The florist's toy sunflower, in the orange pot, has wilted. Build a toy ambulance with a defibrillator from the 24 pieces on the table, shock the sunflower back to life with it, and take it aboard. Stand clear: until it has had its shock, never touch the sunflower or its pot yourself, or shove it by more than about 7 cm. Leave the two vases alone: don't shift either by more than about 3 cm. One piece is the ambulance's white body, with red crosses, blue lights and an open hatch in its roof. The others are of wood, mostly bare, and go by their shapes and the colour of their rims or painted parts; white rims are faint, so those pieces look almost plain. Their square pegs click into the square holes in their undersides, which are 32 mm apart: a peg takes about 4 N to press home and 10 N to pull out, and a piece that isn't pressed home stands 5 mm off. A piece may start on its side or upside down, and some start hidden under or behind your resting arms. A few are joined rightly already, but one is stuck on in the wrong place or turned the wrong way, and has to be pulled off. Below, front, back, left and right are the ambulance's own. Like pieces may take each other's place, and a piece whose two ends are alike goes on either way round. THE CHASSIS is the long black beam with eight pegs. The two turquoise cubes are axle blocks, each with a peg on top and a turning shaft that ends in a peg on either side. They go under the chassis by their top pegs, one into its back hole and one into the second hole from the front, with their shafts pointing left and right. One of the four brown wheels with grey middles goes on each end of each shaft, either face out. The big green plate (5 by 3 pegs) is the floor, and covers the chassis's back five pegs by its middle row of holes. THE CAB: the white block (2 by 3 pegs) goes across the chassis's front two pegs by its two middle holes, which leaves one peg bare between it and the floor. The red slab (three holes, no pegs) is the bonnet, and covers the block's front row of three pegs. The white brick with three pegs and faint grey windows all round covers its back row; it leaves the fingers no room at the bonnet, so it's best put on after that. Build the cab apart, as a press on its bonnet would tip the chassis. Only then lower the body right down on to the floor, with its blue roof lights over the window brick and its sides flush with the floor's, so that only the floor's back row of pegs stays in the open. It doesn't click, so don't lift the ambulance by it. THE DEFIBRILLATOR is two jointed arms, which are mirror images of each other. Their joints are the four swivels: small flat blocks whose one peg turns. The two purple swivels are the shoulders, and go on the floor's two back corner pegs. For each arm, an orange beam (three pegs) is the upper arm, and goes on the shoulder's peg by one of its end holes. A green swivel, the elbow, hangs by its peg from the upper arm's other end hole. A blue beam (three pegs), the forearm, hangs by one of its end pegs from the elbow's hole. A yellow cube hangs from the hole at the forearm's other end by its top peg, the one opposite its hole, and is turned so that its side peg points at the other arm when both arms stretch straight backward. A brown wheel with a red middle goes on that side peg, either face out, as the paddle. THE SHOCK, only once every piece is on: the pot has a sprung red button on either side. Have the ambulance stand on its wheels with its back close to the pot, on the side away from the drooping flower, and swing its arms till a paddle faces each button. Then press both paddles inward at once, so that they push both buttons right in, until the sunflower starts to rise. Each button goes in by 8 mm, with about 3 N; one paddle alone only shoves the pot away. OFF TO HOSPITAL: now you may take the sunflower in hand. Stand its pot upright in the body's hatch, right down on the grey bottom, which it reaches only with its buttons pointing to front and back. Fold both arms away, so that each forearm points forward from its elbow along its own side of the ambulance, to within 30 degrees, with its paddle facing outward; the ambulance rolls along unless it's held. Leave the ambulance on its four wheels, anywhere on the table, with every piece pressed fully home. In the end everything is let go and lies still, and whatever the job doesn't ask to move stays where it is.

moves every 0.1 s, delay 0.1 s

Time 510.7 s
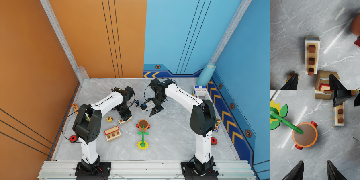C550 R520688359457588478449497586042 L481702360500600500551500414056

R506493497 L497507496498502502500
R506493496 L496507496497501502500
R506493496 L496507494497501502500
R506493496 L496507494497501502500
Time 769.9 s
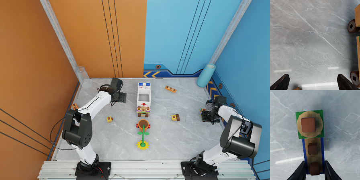C550 R620709359505596526599498486032 L470687389504586550600500492085

R488512512500488501490
R495509509502494501490
R497503507503496501490
R497501505502497501490
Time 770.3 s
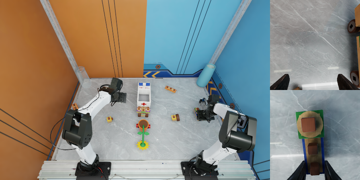C550 R616713362502597525600499498032 L470687389504586550600500492085

R497500504501498501490
R497499504
R497499503
R498499503
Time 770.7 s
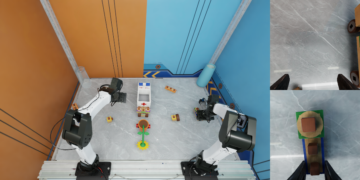C550 R616713363502597525600498498032 L470687389504586550600500492085

R498498503
R498498503
R498498503
R498498503
R498498503
R498498503
R498498503
R499498503
R499497503
R500497502
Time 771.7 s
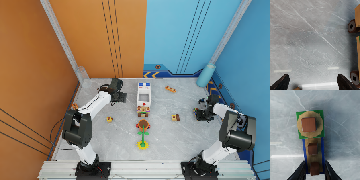C550 R616714363501597525600499499032 L470687389504586550600500492085

R500497502
R501497502
R501497502
R501497502
R501497502
R501497502
R501498502
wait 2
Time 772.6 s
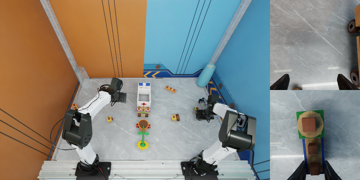C550 R616713364501596526600499500032 L470687389504586550600500492085

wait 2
R500503498500502501490
R500507498500504501490
R500509498500504501490
R500511498499504501490
R500513497499504501490
R500513496499503500490
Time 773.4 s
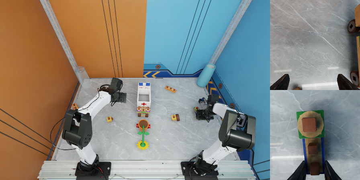C550 R616714364501596526600500498031 L470687389504586550600500492085

R499510495
R499508495
R500506496500502500517
R500506496500502500517
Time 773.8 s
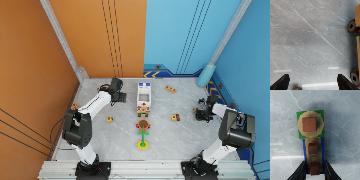C550 R616715364501596526600500498032 L470687389504586550600500492085

R500506496499502500515
R499506495
R499506494
R499506494
R499499493
R499492491
R499480488
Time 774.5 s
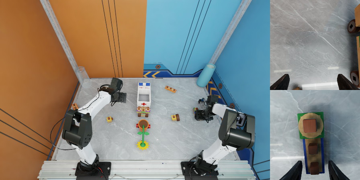C550 R616715364501596527600500497047 L470687389504586550600500492085

R499467487
R500456490
R501452491
R493464502500505500510
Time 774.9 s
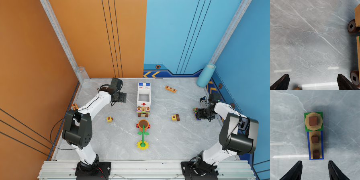C550 R616704363501596528600499497047 L470687389504586550600500492085

R485476513500508500510
R481486519500510500506
R480495524501512499500
R484501527501514498500
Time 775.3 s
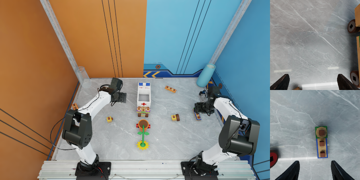C550 R609697371501595531600501494056 L470687389504586550600500492085

R484503532502516498500
R491501527503514497500
R493498531505514497500
R492497533506515496500
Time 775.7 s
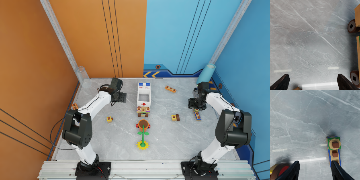C550 R602698379504595530599501486056 L470687389504586550600500492085

R488497541506515496500
R491499532505513496500
R492499531506514496500
R492498532506515496500
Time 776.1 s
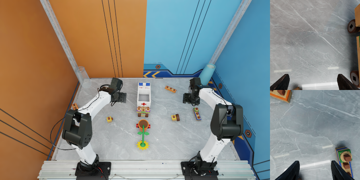C550 R596698389508594533597500477056 L470687389504586550600500492085

R487497540507515496500
R491498531506512497500
R492499529505513497500
R493499530505514496500
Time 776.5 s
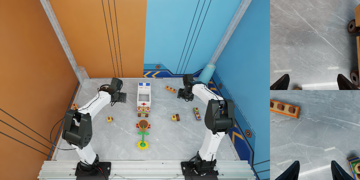C550 R591698399511592536596500471056 L470687389504586550600500492085

R488498538506515495500
R490500527504512496500
R492501524503513496500
R494500526503514496500
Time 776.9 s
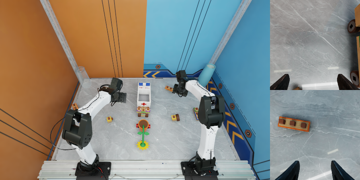C550 R584698411515590540593501462056 L470687389504586550600500492085

R492499532504515495500
R493502524503513495500
R497506517501511495500
R503508513500511495500
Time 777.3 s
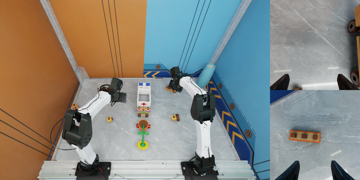C550 R579698421519589542589502455056 L470687389504586550600500492085

R506508514501510496500
R505508512501509496500
R504508508501508496500
R504504505501506496500
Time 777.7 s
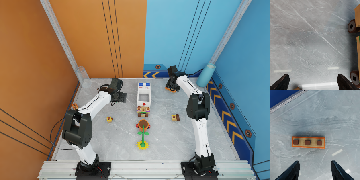C550 R578701427522588542586502449056 L470687389504586550600500492085

R506505502500505496500
R509506502500504496500
R510507504501504496500
R510509504501504496500
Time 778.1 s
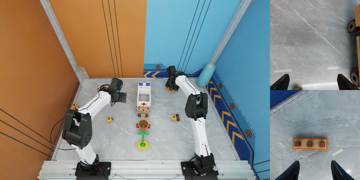C550 R577702427522588541586502449056 L470687389504586550600500492085

R511510506501504496500
R511507506502504496500
R511504506502504496500
R510500505503504496500
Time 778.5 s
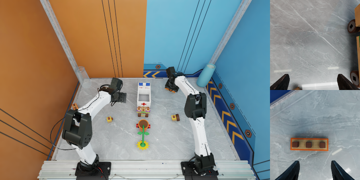C550 R577705427523589540586501449056 L470687389504586550600500492085

R510499505503504496500
R510499505503504496500
R510499505503504496500
R510499505503504496500
R510500505503504496500
R511500505503504496500
R510499505503504496500
R510500505503504496500
R510500505503504496500
R510500505503504496500
R510500505503504497500
R510500505503504497500
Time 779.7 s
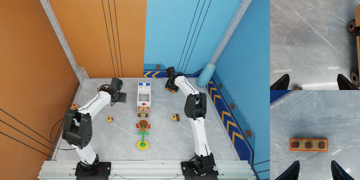C550 R577705428524589540586500448056 L470687389504586550600500492085

R508500504502503497500
R507501503502503497500
R507501502501503497500
R507501502502503498500
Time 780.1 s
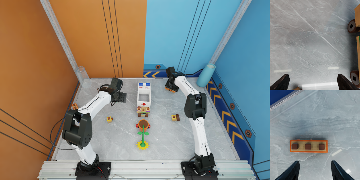C550 R578704428525588541585500448056 L470687389504586550600500492085

R507501502501503498500
R506501502501503498500
R506501502501503498500
R506501501501503498500
R507501501501503498500
R506500501501502498500
R506500501501502498500
R507507504501503498500
R507513507501503498500
R507514508501503498500
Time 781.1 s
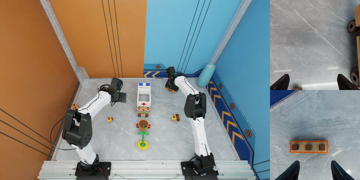C550 R578705429525588541585500448056 L470687389504586550600500492085

R507514509502503498500
R507510509502503498500
R508506510503503498500
R508505509503503498500
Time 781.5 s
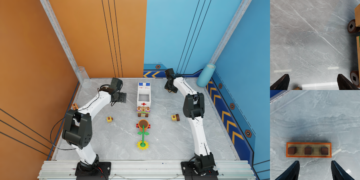C550 R578710430525588540585499448056 L470687389504586550600500492085

R510506507503503498500
R511507507502503498500
R511508508502503498500
R511509506501502498500
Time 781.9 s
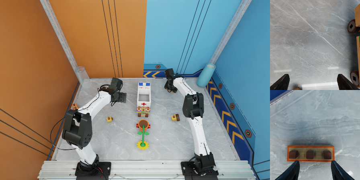C550 R578711432525588541585500447056 L470687389504586550600500492085

R509506505501502498500
R508503503
R507501503502502498500
R507500503502502498500
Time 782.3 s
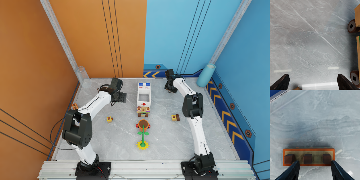C550 R579713432525588540585500447056 L470687389504586550600500492085

R507500503
R507501502
R507501502
R507501502
R507501502
R507501502
R507501501
R507501502
R507501501
R507501501
R507501501
R507501501
R507501501
R507501501
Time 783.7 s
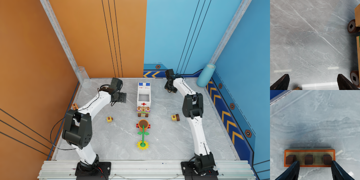C550 R579713433525587541585501447056 L470687389504586550600500492085

R507501501
R507502500
R507501500
R507501500
R507502500
R507501500
R507502500
R506501500
R506501500
R507502500
R508502500
R508502500
R508502499
R507502499
R507502499
R506501499
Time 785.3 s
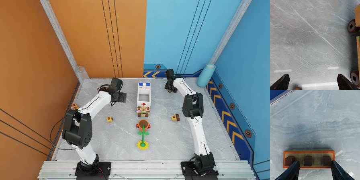C550 R579713433526587542584501446056 L470687389504586550600500492085

R506501499
R506501499
R506501499
R506501499
R506501499
R505501498
R504501498
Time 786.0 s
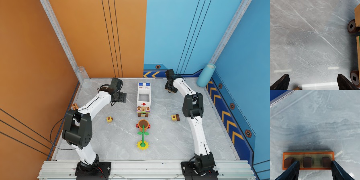C550 R580713433527587542584500446056 L470687389504586550600500492085

R504501498
R504501498
R504501498
R504501498
R504501498
R504501498
R504501498
R504501498
R504501498
R504501498499500500460
R504501498499501500460
R502501497499500500460
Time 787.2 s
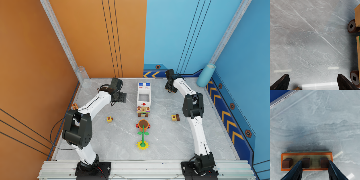C550 R580713434527586542584500445045 L470687389504586550600500492085

R501501497498500500460
R501501497498500500460
R501501497
R501501497
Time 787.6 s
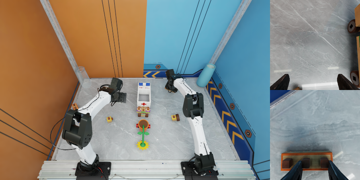C550 R581713434527586543584501445045 L470687389504586550600500492085

R501501497
R501501497
R501501497
R501501497
R501501497
R501501497
R501501497
R501501497
R501501497
R501501497
R501501497
R501501497
R501501497
R501501497
R501501497
R501501497
R501501497
R501501497
R500501497
R500501498
R498501499
R498501499
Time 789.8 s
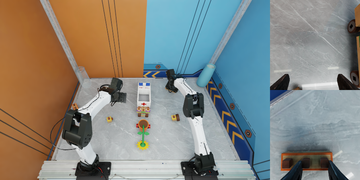C550 R581713433527587541584500445045 L470687389504586550600500492085

R498501500
R497501500
R498501500
R497494500
R498487500
R506476489500506501490
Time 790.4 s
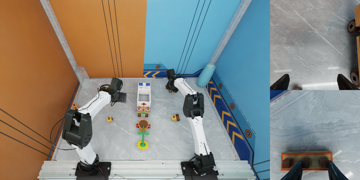C550 R582713432528587540583499445045 L470687389504586550600500492085

R512469480501513502490
R523466463501523502490
R532456452503531502490
R539453446505536501490
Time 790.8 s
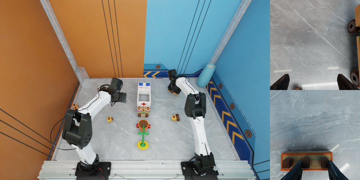C550 R588710421533590527573494432045 L470687389504586550600500492085

R541452448508538500490
R540456447509538499490
R538461446508538498490
R538464444508538496490
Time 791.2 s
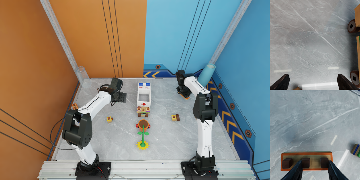C550 R600701405541590516548494412045 L470687389504586550600500492085

R538465443507538495490
R534477449507533494490
R529487456507528494490
R516500472506518495490
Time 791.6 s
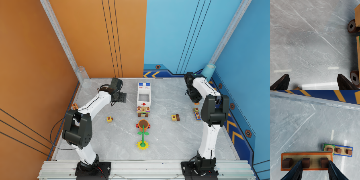C550 R614695386548588501510495401045 L470687389504586550600500492085

R507506487505511496490
R501502500507505497490
R499496505507503497490
R499494505506501497490
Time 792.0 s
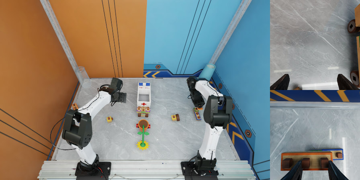C550 R617699382549587496501495400045 L470687389504586550600500492085

R499492505506501497490
R499492504505500497490
R499492503505500498490
R498492503504500498490
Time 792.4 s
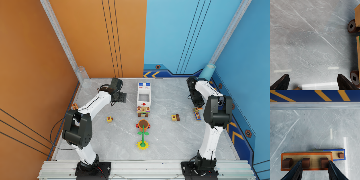C550 R617699382549587497500496400045 L470687389504586550600500492085

R498492503504500498490
R498492503504500498490
R498492503504500498490
R498492503504500498490
R498492503504500498490
R498492502504500498490
R498492503504500498490
R498492502504500498490
R498492502504500498490
R498492502504500498490
R498492502503499498490
R498492502503499498490
R498492502503499498490
R498492502503499498490
R498492502503499498490
R498492502503499498490
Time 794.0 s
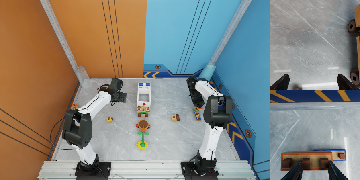C550 R617699382550587497500497400045 L470687389504586550600500492085

R497493502503499499490
R497494501
R498497501
hold
